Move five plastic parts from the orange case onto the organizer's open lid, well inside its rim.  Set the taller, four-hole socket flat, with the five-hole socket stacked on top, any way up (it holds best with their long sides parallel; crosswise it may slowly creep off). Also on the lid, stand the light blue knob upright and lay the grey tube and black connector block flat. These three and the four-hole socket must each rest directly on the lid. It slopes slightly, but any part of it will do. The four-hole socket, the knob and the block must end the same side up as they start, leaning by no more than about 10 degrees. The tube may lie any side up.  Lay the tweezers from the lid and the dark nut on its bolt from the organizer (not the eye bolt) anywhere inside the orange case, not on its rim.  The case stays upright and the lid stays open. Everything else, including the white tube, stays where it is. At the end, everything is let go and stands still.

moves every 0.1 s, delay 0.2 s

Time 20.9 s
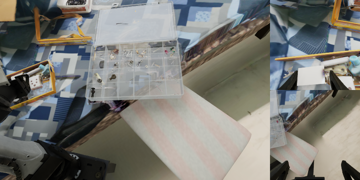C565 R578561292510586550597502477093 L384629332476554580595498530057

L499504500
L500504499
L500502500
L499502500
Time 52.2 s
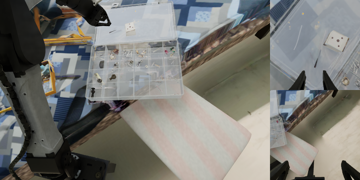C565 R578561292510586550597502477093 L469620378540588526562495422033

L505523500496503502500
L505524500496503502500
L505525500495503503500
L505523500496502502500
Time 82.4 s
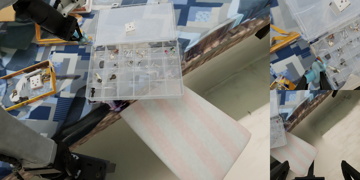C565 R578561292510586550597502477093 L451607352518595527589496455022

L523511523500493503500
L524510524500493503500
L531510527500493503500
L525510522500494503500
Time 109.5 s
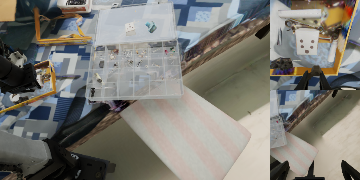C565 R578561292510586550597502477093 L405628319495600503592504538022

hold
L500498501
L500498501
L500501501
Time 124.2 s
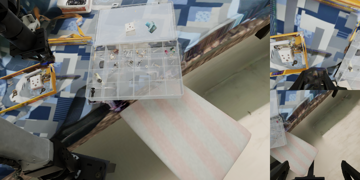C565 R578561292510586550597502477093 L422612340495600508597503525033

L523494531504502500500
L528494538504503500500
L523494532504502500500
L522495530503502500500
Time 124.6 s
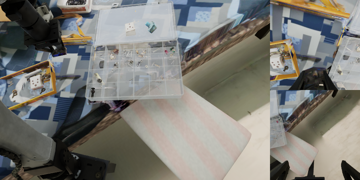C565 R578561292510586550597502477093 L431612347496600508598502521033

L523495530503501500500
L528495536503502500500
L533498538503503499500
L534499537503503499500
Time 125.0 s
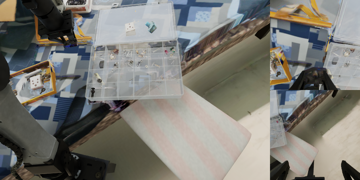C565 R578561292510586550597502477093 L440612355496600508598502518033

L527500532502502499500
L527502531502503499500
L529503532502503499500
L523503526502503500500
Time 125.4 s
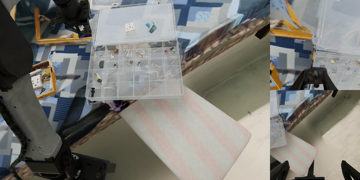C565 R578561292510586550597502477093 L451613365497600508599501514033

L523508525502503499500
L522510524502504499500
L516508522502503499500
L516511520502503499500
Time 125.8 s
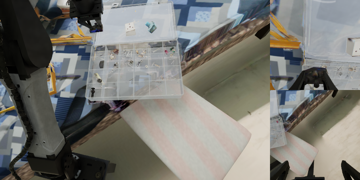C565 R578561292510586550597502477093 L460615371498600508599501511033

L514512517502504499500
L512510517503503499500
L510512516503504499500
L508511516504504499500
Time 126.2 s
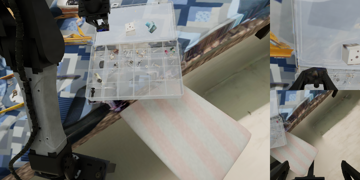C565 R578561292510586550597502477093 L464620375498600507600502509033

L507510517504504498500
L507507517505503498500
L507506517505504498500
L506506516506504498500
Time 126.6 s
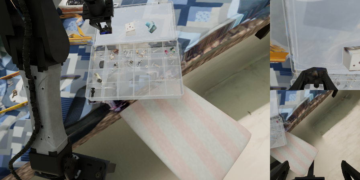C565 R578561292510586550597502477093 L465624375498600504600502508033

L506507516506504498500
L505507515505504498500
L505509512504504498500
L504510510503505499500
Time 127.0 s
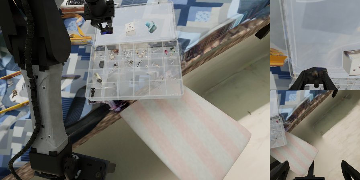C565 R578561292510586550597502477093 L466625376498600506600502507033

L504509510503505499500
L504508509503504499500
L504507509503504499500
L504506509503504499500
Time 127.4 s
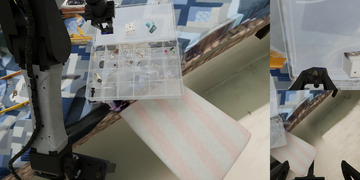C565 R578561292510586550597502477093 L466626377498600507600502507033

L504505509503504499500
L504505509503504498500
L504505509503504498500
L504505509503503499500
L504505509503503499500
L504505509503503499500
L504505509503503498500
L504505509503503498500
L503505507502503499500
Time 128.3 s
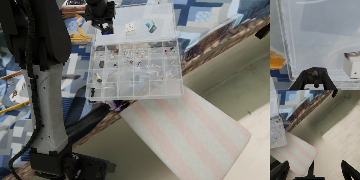C565 R578561292510586550597502477093 L466627377498600507600502506033

L503504506502503499500
L503504506502503499500
L503504506502503499500
L503504505502503499500
L503504505502503499500
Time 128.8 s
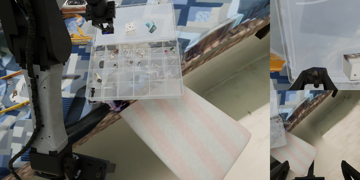C565 R578561292510586550597502477093 L466627378498600508600501506033

L503504505501503499500
L503502506502502499500
L503501506502502499500
L503501506502502499500
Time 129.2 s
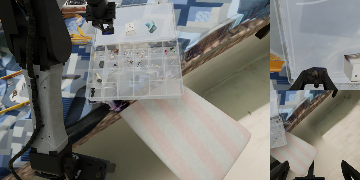C565 R578561292510586550597502477093 L466628378498600508600501505033

L503501506502502499500
L503501506502502499500
L503501506502502499500
L503503506502502499500
L502505506502502499500
L502507506502502499500
L502509504
L501510502
L501512501
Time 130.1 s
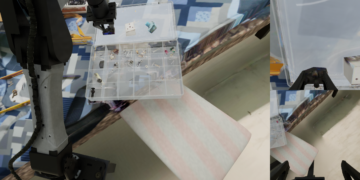C565 R578561292510586550597502477093 L467629379498600509600501504033

L501511502
L501510502
L501511502
L501512501
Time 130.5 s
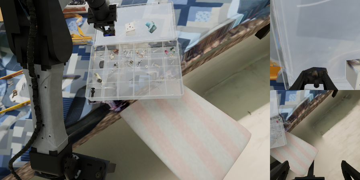C565 R578561292510586550597502477093 L467631379498600509600501504033

L501511502
L501512501
L500500500500500500500
hold
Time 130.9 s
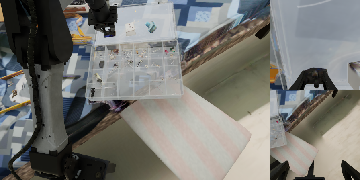C565 R578561292510586550597502477093 L467632379498600509600501504033

L500499500
L500498501
L500497501
L500496501
L500495501
L500494501
L500495501
L500495501501500500521
L500495501501500500521
L500494501501500500513
L500494501
L500494501
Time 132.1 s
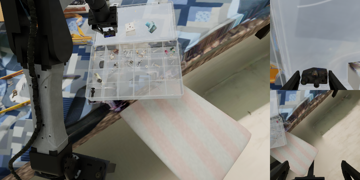C565 R578561292510586550597502477093 L467632379498600509600501504053

L500494501
L500486501
L500477501
L498462500502498500500
L495453498504496500500
L478451487505493501500
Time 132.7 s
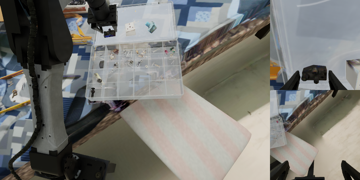C565 R578561292510586550597502477093 L467630379498600509600501504053

L462447477507490502500
L453451475508490502500
L448460481510490502500
L451474486510492502500
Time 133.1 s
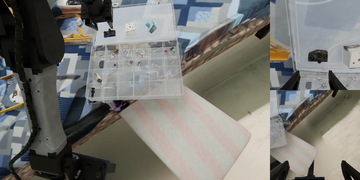C565 R578561292510586550597502477093 L463620373498600509600502508053

L468486492507495502500
L471489492507497502500
L468487490508498502500
L461485484508498502500
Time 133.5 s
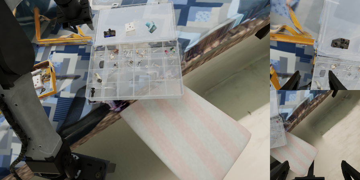C565 R578561292510586550597502477093 L449614367496599512598502517053

L467482492509498502500
L467482494509498502500
L467486491509498502500
L462489484508498502500
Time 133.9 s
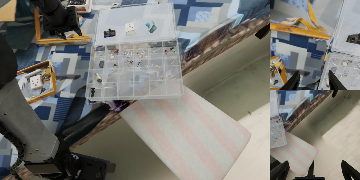C565 R578561292510586550597502477093 L438614361494599513598503521053

L469488489508498502500
L469486491509498502500
L468487491509499502500
L465489486508498502500
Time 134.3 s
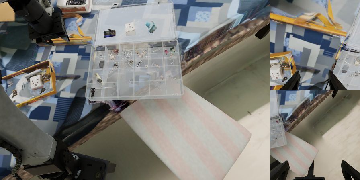C565 R578561292510586550597502477093 L429614356493599515597503525053

L458490484508497502500
L459491484509498502500
L468491488509499502500
L469494488509499502500
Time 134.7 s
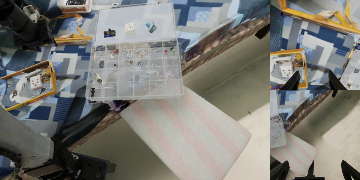C565 R578561292510586550597502477093 L417614350491598517595504530053

L467496489509499502500
L474495492508500502500
L474498493509499503500
L476500494510499503500
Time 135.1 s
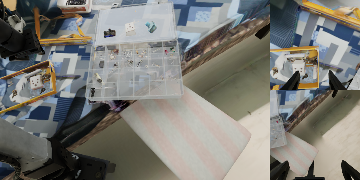C565 R578561292510586550597502477093 L406615343489598519594503534053

L482498497509500503500
L480500498509498503500
L482501501510498503500
L485501501509499503500
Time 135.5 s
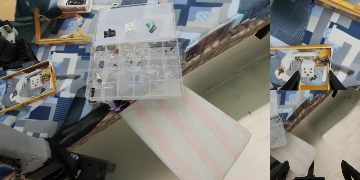C565 R578561292510586550597502477093 L400619339488597521593503537053

L487501502509498503500
L489500506509499504500
L491501505508499503500
L491498505508499503500
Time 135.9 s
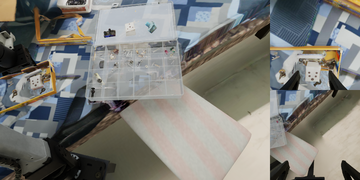C565 R578561292510586550597502477093 L396622337487596523592503539053

L492497505508499503500
L493499505507499502500
L494500505506498502500
L494497505506498502500
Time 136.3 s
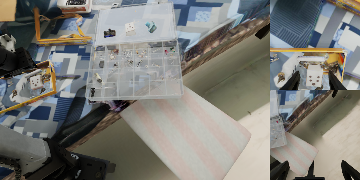C565 R578561292510586550597502477093 L395625337485596525591503540053

L495498504506498502500
L496500503505498501500
L496499503505498501500
L495497504505498501500
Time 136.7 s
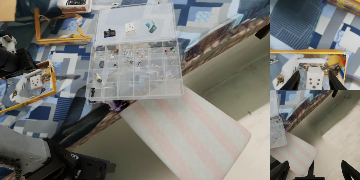C565 R578561292510586550597502477093 L395627338485595527591503541053

L495496503505498501500
L496496503504498501500
L496496502504498500500
L496496502504498500500
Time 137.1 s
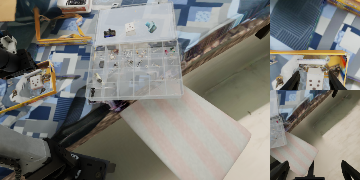C565 R578561292510586550597502477093 L395627338484595528591503541053

L496496502504498500500
L496496502504498500500
L496496502504498500500
L496496502504498500500
L497496502503499501500
L499496502
L500495503
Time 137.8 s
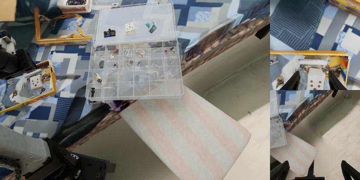C565 R578561292510586550597502477093 L394627338484594529591503542053

L500495502
L500495502
L500495502
L500495502
L500495502
L500495502
L500495502
L500496502
L500497501
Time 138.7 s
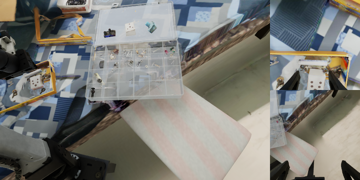C565 R578561292510586550597502477093 L394627338484594530591503542053

hold
hold
hold
L500506500499501499526
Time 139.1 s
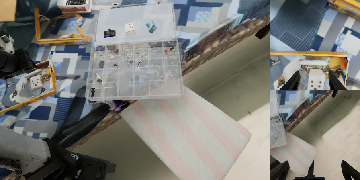C565 R578561292510586550597502477093 L394626338483594530591503542053

L498513500497503498526
L498513500497503498514
L498518500496502498500
L497519501497502499500
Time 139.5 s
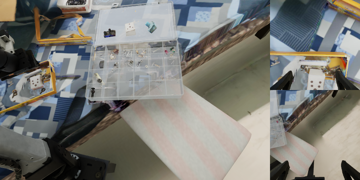C565 R578561292510586550597502477093 L394626338483594531591502542079

L497520501497502499500
L497518501
L498519499498502499500
L499520498497501499500
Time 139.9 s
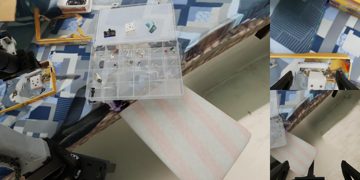C565 R578561292510586550597502477093 L393629339484594530591502541079

L500521497497501499500
L500521497497501499500
L500520497497501499500
L500517497496501499500
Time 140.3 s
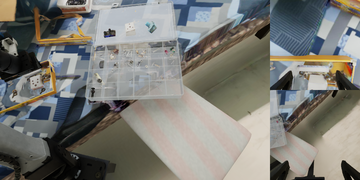C565 R578561292510586550597502477093 L393630339484594531591502541079

L500515497496501499500
L500514496496501498500
L500514497496501499500
L500514497496501499500
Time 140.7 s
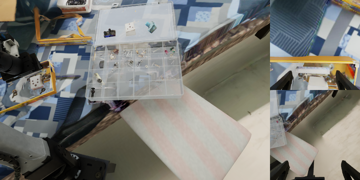C565 R578561292510586550597502477093 L393632339484594531591502541079

L500514496496501499500
L500513497497501499500
L500513497496501499500
L500513496496501499500
L500513496496501498500
L501513496496501498500
L501513496496501498500
L501513496496501498500
L501513496496501498500
L501513496496501498500
L500511496497501499500
L499506498
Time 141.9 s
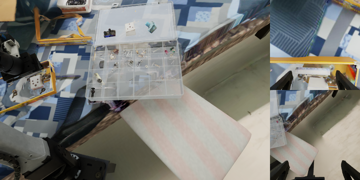C565 R578561292510586550597502477093 L393633339484594530591502541079

L499502499
L499502499
L499502499
L499502499
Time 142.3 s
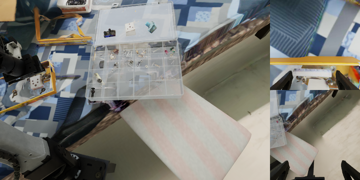C565 R578561292510586550597502477093 L393635339485595529591502540079

L499502499
L499502499
L499502499
L500502499
L500502498
L500501498
L501501498
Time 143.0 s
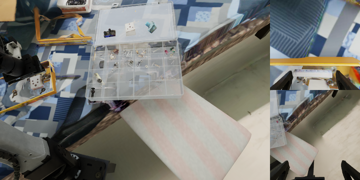C565 R578561292510586550597502477093 L393635339485594529592502540079

L501501498
L501501498
L501501498
L501501498
L501501498
L501501498
L501501498
L501504498
L501507497
L501507497
L502507497
L502507496
L502507496
L503507496
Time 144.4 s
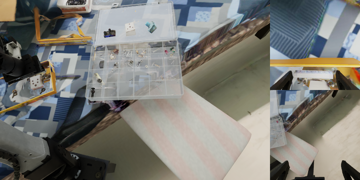C565 R578561292510586550597502477093 L393635339484594530591503540079

L502507496
L502507496
L503507496
L503507496
L503507496
L503507496
L503507496
L500500500500500500500
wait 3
L502499500500500500495
L505498499500500500495
L508499499499500499491
L511499499498500498491
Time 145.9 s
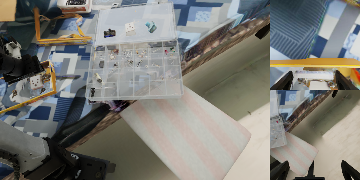C565 R578561292510586550597502477093 L392635339484594530591503540077

L514499499497500497491
L514499500498500497491
L513502500498500497491
L511504499499500497493
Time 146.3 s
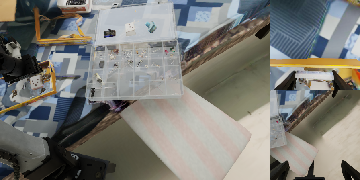C565 R578561292510586550597502477093 L392635339482594529591505541064

L511505499499500497500
L511505500499500497500
L512505499499500496500
L512505499498500496500
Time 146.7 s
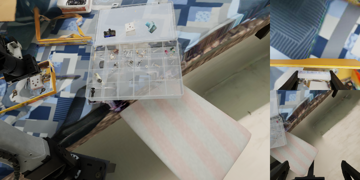C565 R578561292510586550597502477093 L392635339482594529591505541056

L512506498498501496500
L512505499499501496500
L512505499499501496500
L512505499499501496500
L512505499498501496500
L512506498498501496500
L512505499499501496500
L512505499499501496500
L512505499499501496500
L512505499498501496500
L512506498498501496500
L512505499499501496500
L512505499499501496500
L512505499499501496500
L512505499498501496500
L512506499498501496500
L512505499499501496500
L512505499499501496500
L512505499499501496500
L512505499499501496500
L512505499498501496500
L512506498498501496500
L511501499499501496500
L511496499499501496500
L511496499499501496500
L511496499499501496500
L511496499499501496500
L511496499499501496500
L510496499499501497500
L508496500
L506496500
L505496501
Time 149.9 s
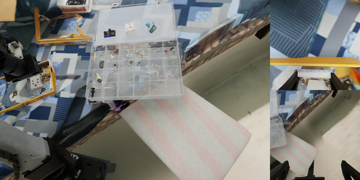C565 R578561292510586550597502477093 L394635339483595528591505540056

L505496501
L505496501
L505496501
L505496501
L505496501
L504496501
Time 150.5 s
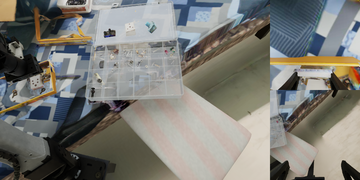C565 R578561292510586550597502477093 L394635339483595527591505540056

L502497502
L499497502
L498497503
L497497503
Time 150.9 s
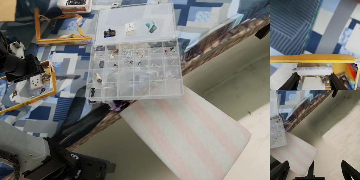C565 R578561292510586550597502477093 L396635338485595527592503540056

L497497503
L497497503
L497497503
L497497503
L497497503
L497497503
L497497503
L497498504
L497500505
L497503504
L498505503
L498506502
L498506502
L498505502
L498505502
L498505502
L498505502
L498505502
L498506501
L498505501
L499506499
